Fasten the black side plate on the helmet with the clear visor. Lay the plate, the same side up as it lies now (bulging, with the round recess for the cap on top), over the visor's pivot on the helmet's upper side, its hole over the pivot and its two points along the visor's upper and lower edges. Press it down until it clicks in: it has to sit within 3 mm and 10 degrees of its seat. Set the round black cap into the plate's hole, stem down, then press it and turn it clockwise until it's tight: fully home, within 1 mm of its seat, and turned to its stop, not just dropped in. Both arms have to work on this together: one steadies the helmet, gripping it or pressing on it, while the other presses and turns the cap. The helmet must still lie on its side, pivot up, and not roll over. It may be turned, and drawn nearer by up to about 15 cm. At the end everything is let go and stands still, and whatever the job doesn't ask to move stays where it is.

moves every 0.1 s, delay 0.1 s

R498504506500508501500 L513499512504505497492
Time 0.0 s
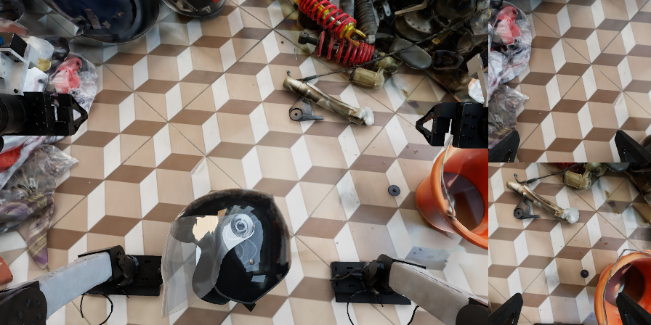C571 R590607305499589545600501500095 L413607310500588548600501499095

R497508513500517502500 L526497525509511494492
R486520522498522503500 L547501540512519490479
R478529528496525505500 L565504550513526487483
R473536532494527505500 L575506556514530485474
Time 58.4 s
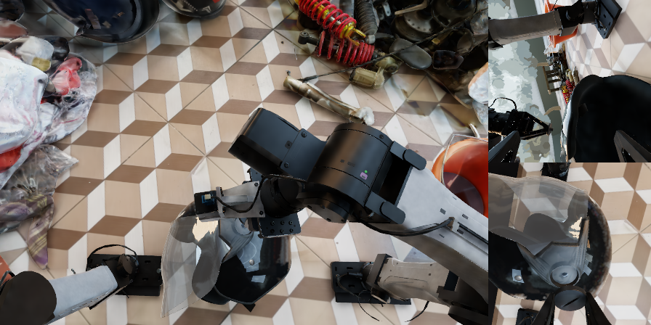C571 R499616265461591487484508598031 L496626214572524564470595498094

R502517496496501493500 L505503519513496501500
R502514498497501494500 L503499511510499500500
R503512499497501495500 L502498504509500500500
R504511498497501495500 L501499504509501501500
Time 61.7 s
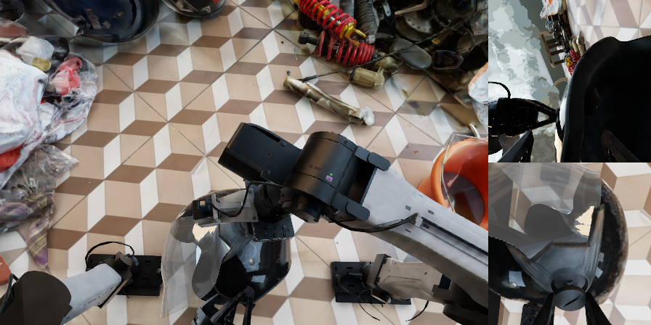C571 R500623264468593483485513598031 L499628235554516583468595503066

L500502499500500501490
R498499499 L500502499500500501490
R499498499 L500502499500500501490
R500498499 L500502499500500501490
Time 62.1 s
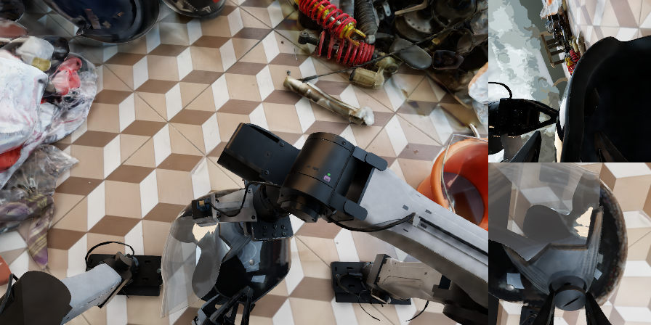C571 R499623264467593483485512598031 L499628235554516583468595503052

R501498498 L500502499500500501490
R501498498 L500502499500500501490
R501498499 L500502499500500501490
R501498499 L500502499500500501490
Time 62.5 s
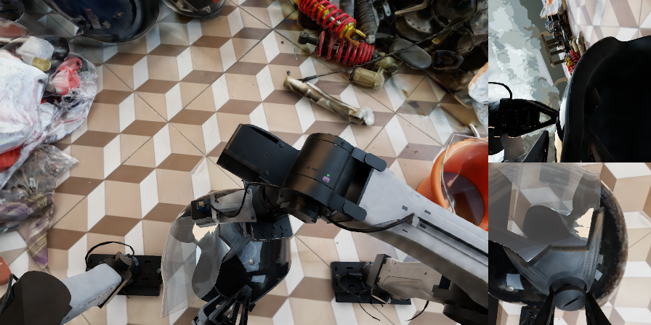C571 R499624264467593483484512598031 L499628235554516583468595503037

R501498499 L500502500500500500490
L500502500500500500490
L500502500500500500490
L500503500500499501490
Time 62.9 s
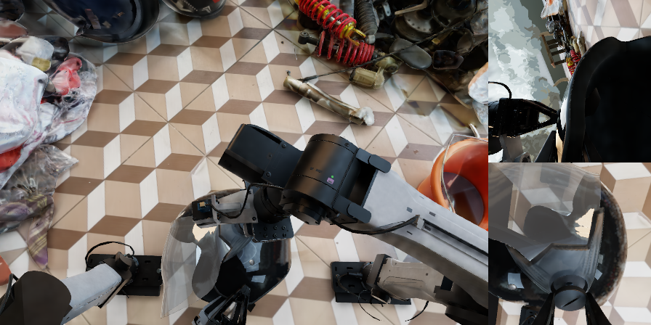C571 R499623264466593484484512598031 L500628235554515583468595504024

L500503500500499501490
L500503500500499501495
L500503500498499499495
R499502500 L499503500497499499495
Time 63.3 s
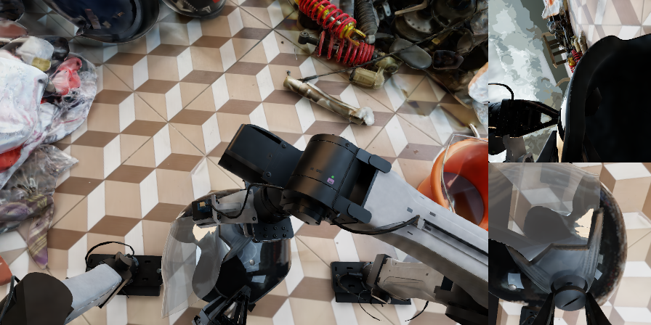C571 R499623264466593484484512598031 L500628235555514583467594506023

R498504500 L499503500497499499505
R497505500 L499503500497499499500
R497505500 L500502499
R497504501
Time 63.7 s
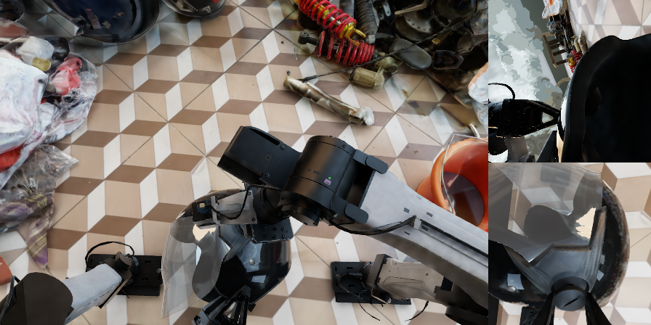C571 R499624263467593483484512598031 L500628235555514583467594506022

R497504501
R498503500
R499503500
hold
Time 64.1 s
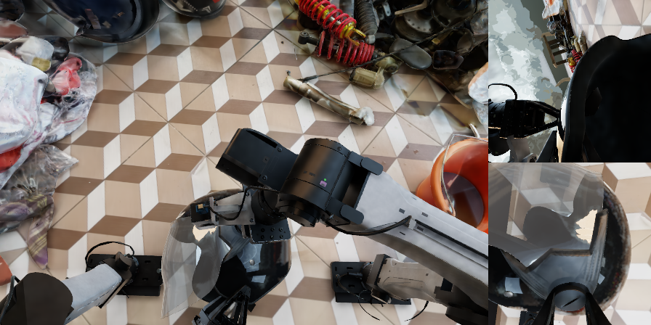C571 R498625263466593483484512598031 L500628235555514583467594506022

hold
hold
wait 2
R500501501500500499514
R500501500500500499511
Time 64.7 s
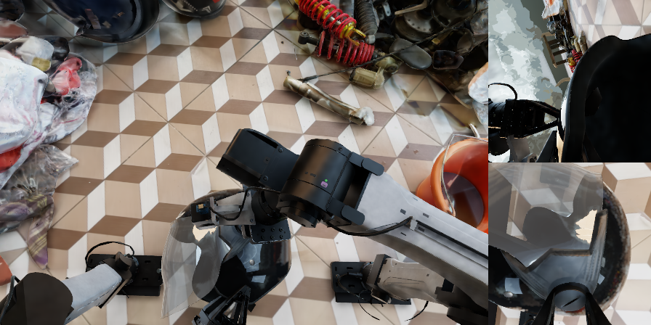C571 R498625263466593484484512598033 L500628235555514583467594506022

R502501499500500498507
R503500495498499498500
R504496496
R504491498498500500500
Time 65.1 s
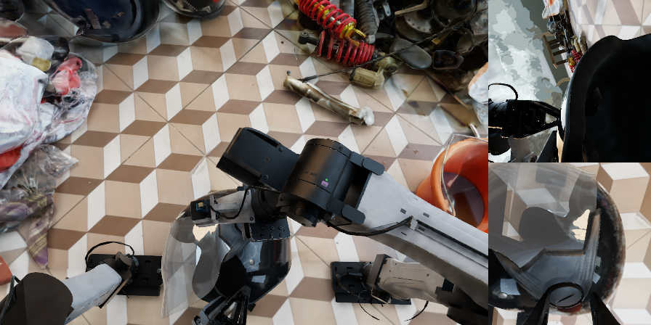C571 R498625265466593486485510598042 L500628235555514583467594506022

R504491498
R502492499
R501493500499499501495
R500493501499500501495
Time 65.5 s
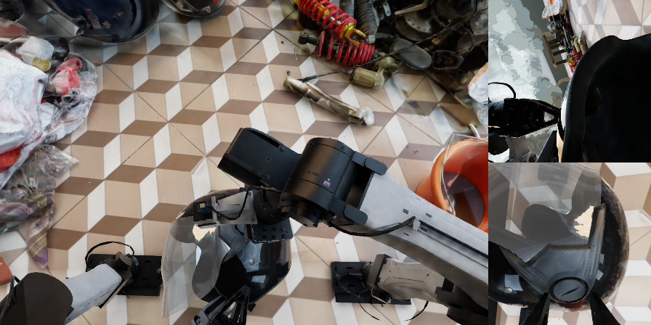C571 R499624264467593484485511598041 L500628235555514583467594506022

R500493501499500501490
R499493501500500501490
R500496501500500501490
R500499500499500500490
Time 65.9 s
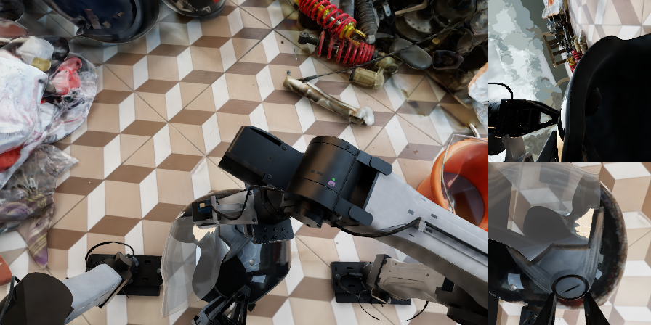C571 R499623264466593484485511598028 L500628235555514583467594506022

R500501501499500499490
R500501500500499499491
R499501501500499500494
R499502501
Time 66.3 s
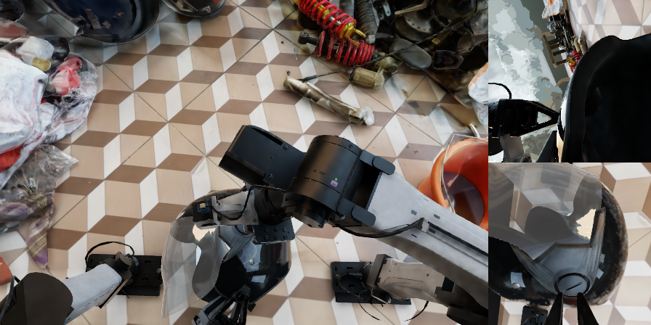C571 R499622263466593484485512598015 L500628235555514583467594506022

R499502501
R500502501
hold
hold
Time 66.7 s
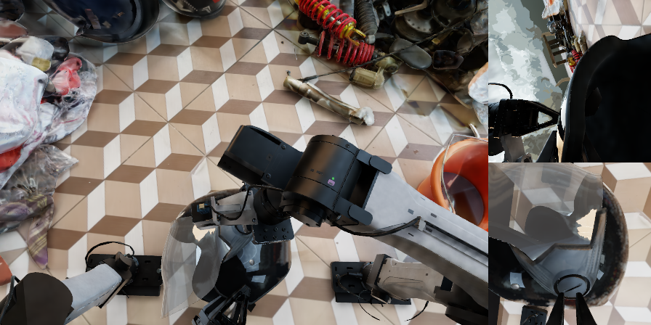C571 R499622263467593483484512598013 L500628235555514583467594506022

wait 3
R499504500
R498508500
R496511499
R495511499
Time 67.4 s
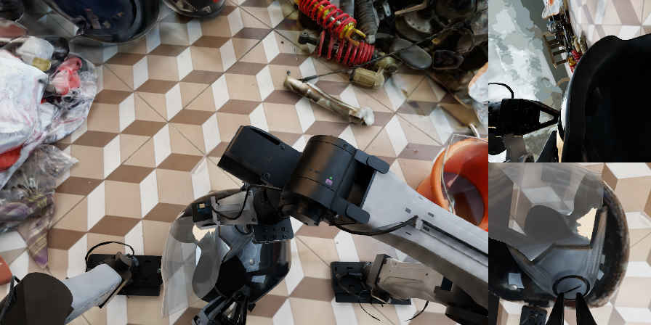C571 R499624263467593483484512598013 L500628235555514583467594506022

R494510499
R494508499
R495508500
R495508500
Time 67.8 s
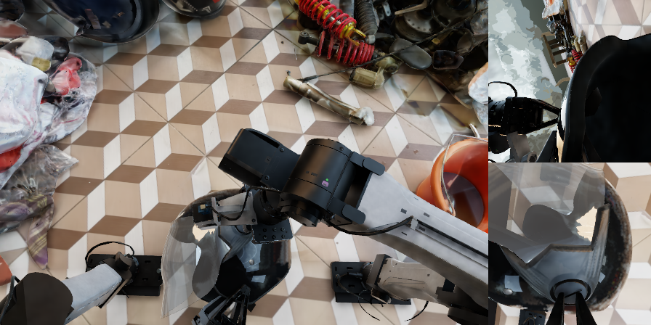C571 R499625263467593483484512598013 L500628235555514583467594506022

R495508500
R495509500495515497500
R495508500489529495500
R495509500485540492500
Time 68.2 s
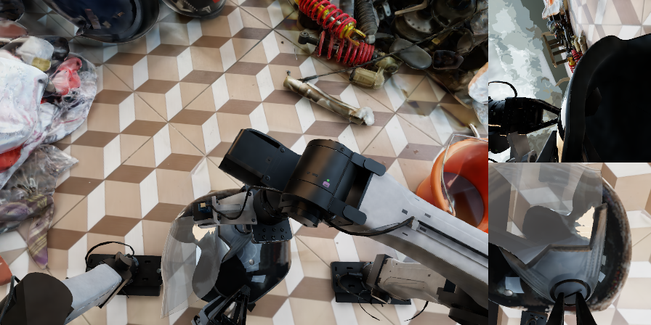C571 R499625263466593483489514598013 L499628235554514583467594506022

R495509500483546491500
R495509500482549491500
R495509500481550490500
R495510501481551490500
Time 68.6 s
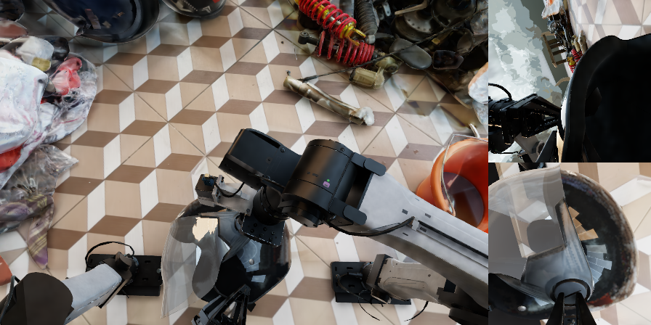C571 R499625263466592482531529591013 L499628235554514583467594506022

R496510501481551490500
R496510501481551489500
R496510501481551489500
R496510501481551489500
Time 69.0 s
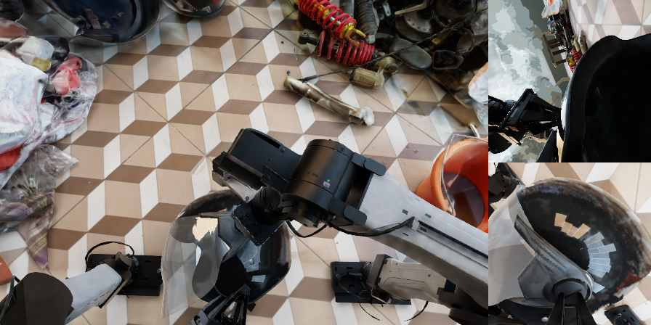C571 R500625263465592481570539560013 L499628236554514583467594506022

R497510502481552489500
R497510502481552488500
R497510502481552488500
R498510501481552488500
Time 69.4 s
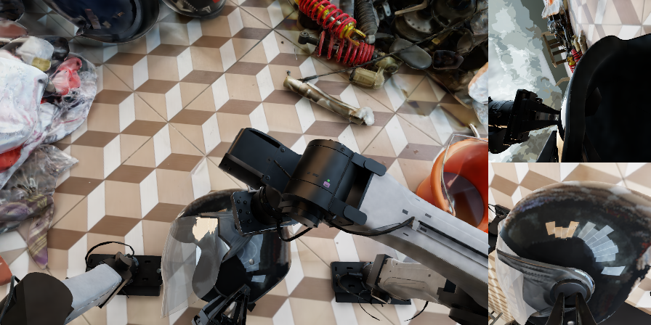C571 R499625263464591481591539513013 L499628236554514583467594506022

R499510500480552488500
R499511500485538490500
R500511499491524492500
R500511499495513494500
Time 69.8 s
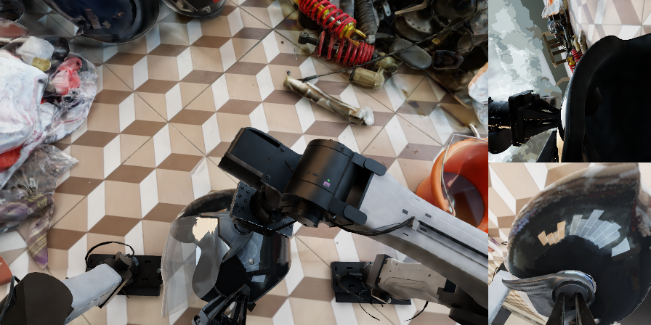C571 R499625263463591482590530468013 L499628236554514583467594506022

R500511499497507495500
R500500500500500500500
R500500500500500500500
hold
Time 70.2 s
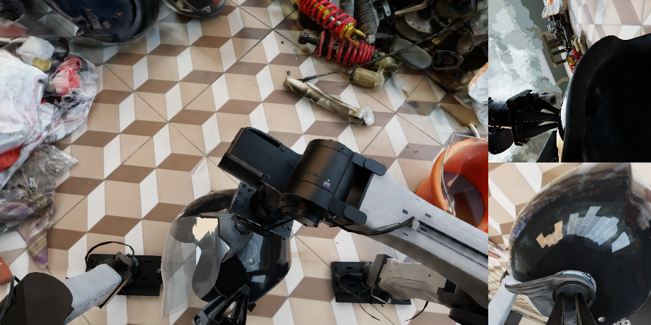C571 R499625263463591482588528461013 L500628235554514583467594506022

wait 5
R503498499500499499500
R506495498499499498500 L500500500
R508488501
R509481503500499500500
R511477506502498501516
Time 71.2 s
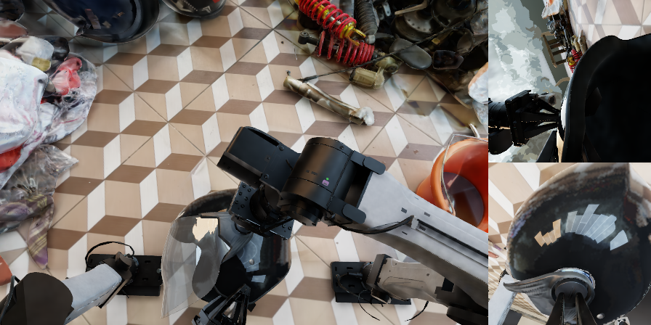C571 R499624262464591481588527462013 L500628235554514583467594506022

R513477509502499502516
R515479510503499501530 L500500500499500500508
R515481511503499501521 L500500500
R514482512503499501532 L500500499499500500514
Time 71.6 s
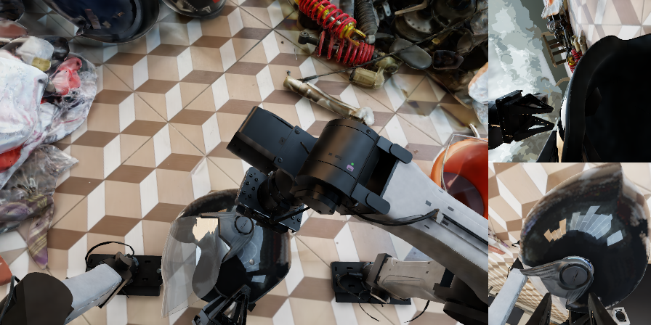C571 R502618265461591482588530462043 L500628235554514583467594505023

R513482513503499502521
R511484511503499502521 L498497502504501503496
R509487509503499501511 L497492504509502505490
R506491505502499501506 L497493505509502506500
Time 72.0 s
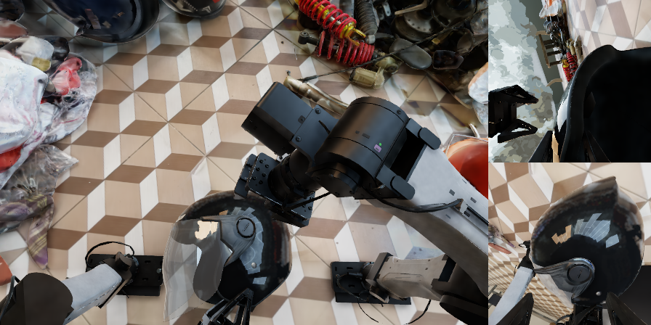C571 R504613269459590484587533462077 L501629234554518582473596496029

R505494503 L495496506509501507500
R504496501 L495496506509501507500
R503495501 L495496505509501507500
R503496501 L497496504508501506500
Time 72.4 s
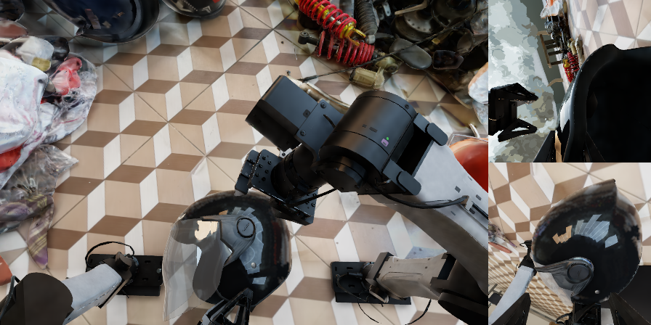C571 R505612270459590484587533462079 L500629234554518582472596498026

R503496501 L498497503507501504507
R503496501 L500498502505501502507
R502496502 L501498501503501501500
R502497501 L502497500
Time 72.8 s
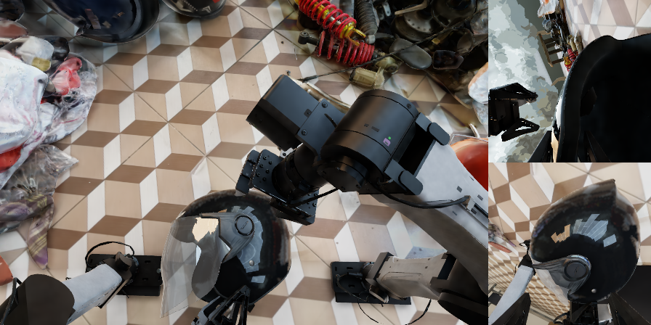C571 R505612270459590484587533463079 L499629235553517583466594502033

R501498501 L503497499
L503497499
L503497499501501498506
L503497499501501498506
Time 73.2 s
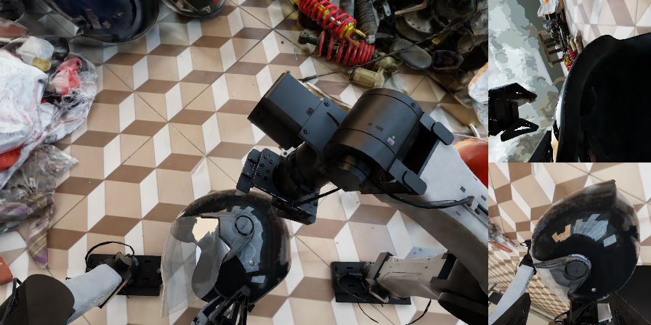C571 R505611270459590484587534463079 L499629235553517583466594502034

L502497499
L502497499
L502497500
L502497499
L502497500501501499540
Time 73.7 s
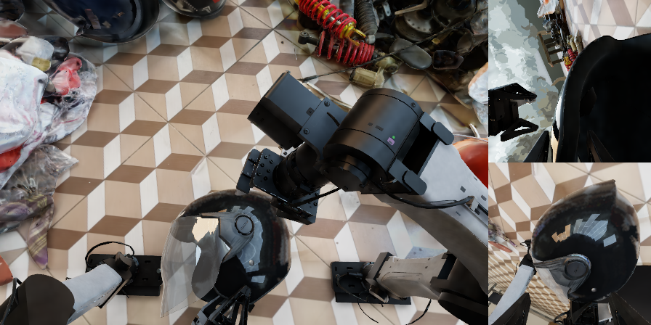C571 R505611270459590484587534463079 L499629235553517583466594502038

L502497500501501499540
L501498500500501499537
L500498500500501499517
L500498500500500500509
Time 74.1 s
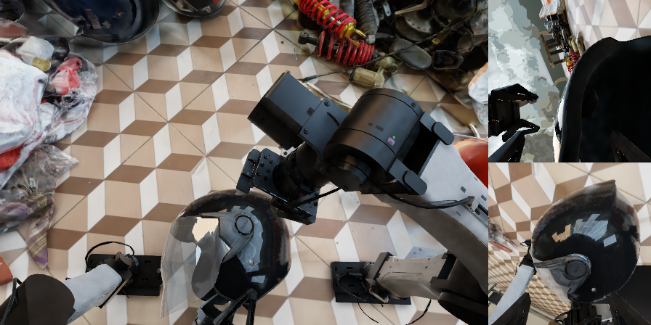C571 R505611270459590484587534463079 L500629235554516583467594503089

L499498500
L499497500
L499497500
L500498500
L500498500
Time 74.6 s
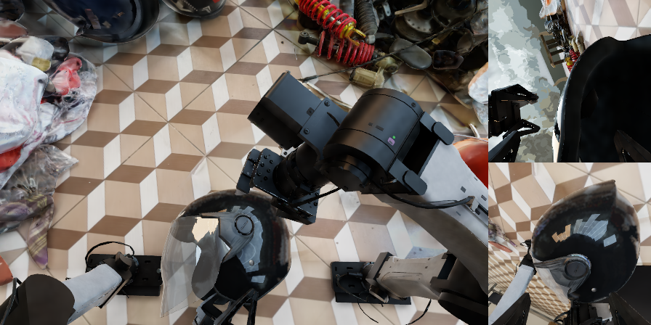C571 R505611270459590484587534463079 L500629235554516583466594504093

L500498497499501499500
L500498494499502499500
L499498486499505499500
L499498480499507499500
L497497473499510499500
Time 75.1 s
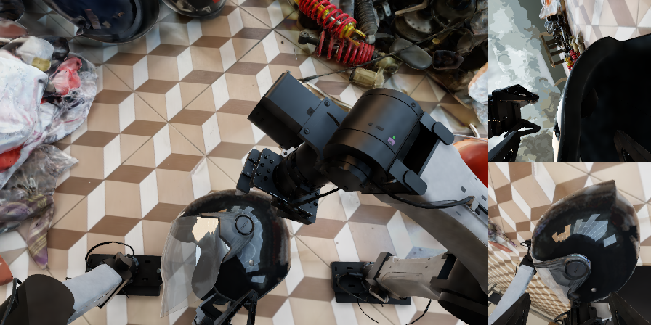C571 R505611270459590485587534463079 L499629234555516582466594505093

L497497470498511499500
L496498471498511499500
L496498474498510499500
L497498480498508499500
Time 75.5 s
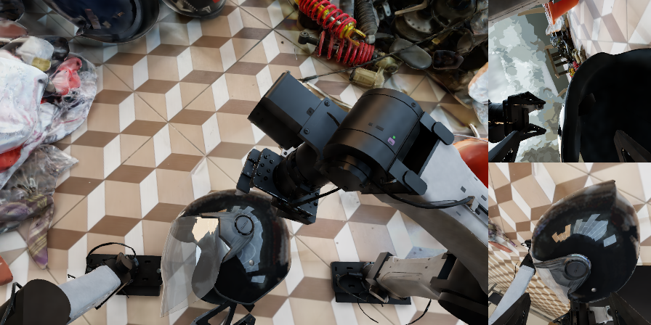C571 R505611270459590485587534463079 L498629225564516575467594509093

L497499484499506499500
L499499490499503499500
L499499493
L500500495
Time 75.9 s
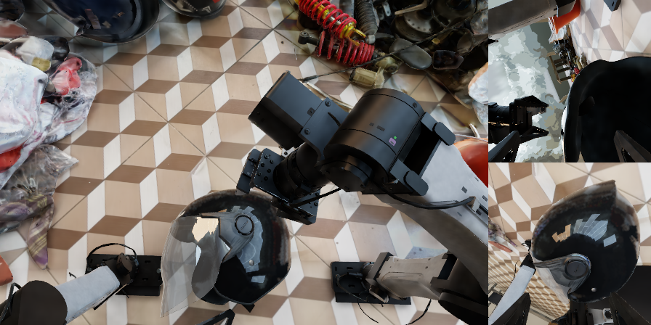C571 R506611270459590485587534463079 L498628222568516572468594510093

L500500496
L500502496
L500502495
L500502496
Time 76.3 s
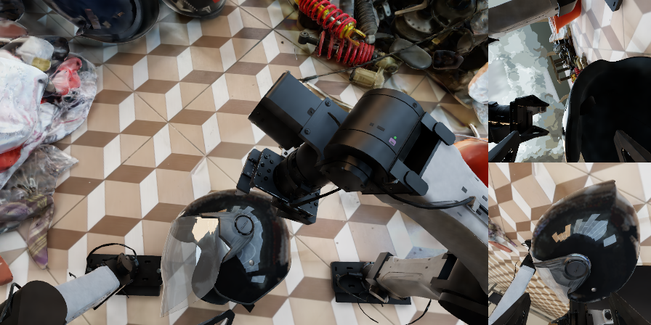C571 R506611270459590485587534463079 L497628221568516572469594509093

L501501497
L501502498
L501502499
hold
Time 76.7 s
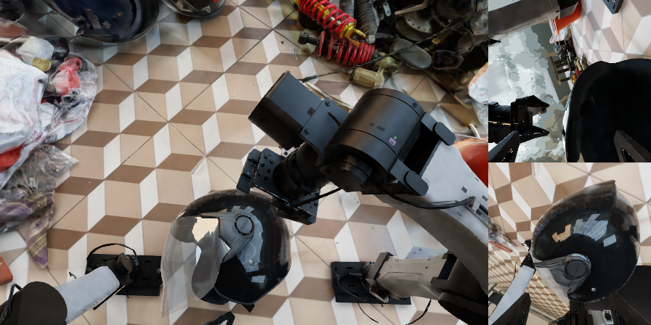C571 R506611270459590485587534463079 L498628221568516571469595509093

hold
hold
hold
hold
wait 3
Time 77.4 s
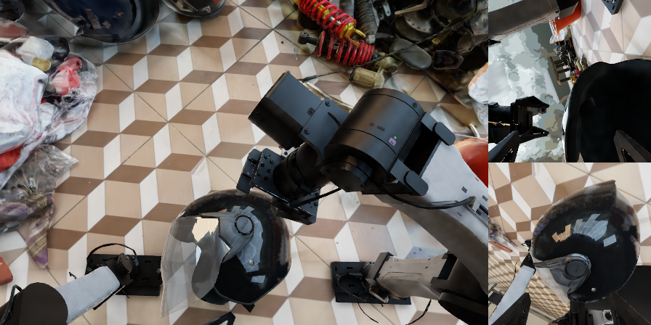C571 R506611270459590485587534463079 L498628220568516571469595509093

hold
hold
hold
hold
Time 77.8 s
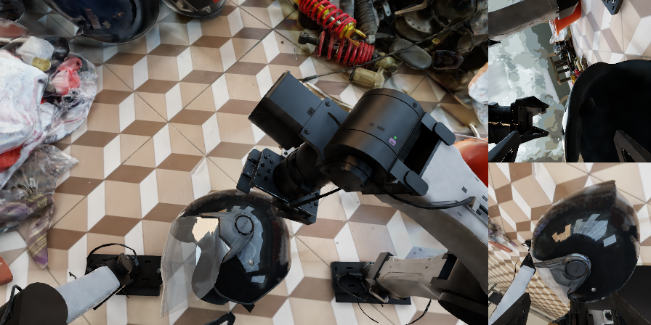C571 R506611270459590485587534463079 L498628220569516571469595509093

hold
hold
hold
hold
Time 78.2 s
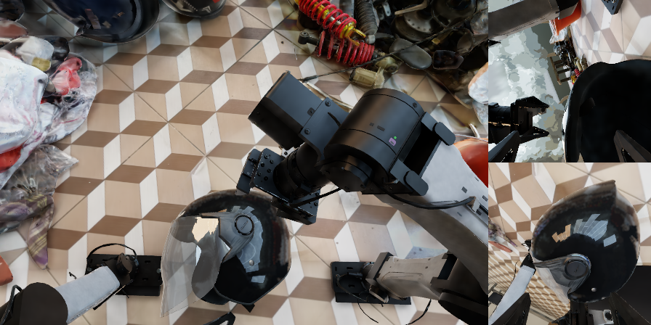C571 R506611270459590485587534463079 L498628220569516571469595509093

done
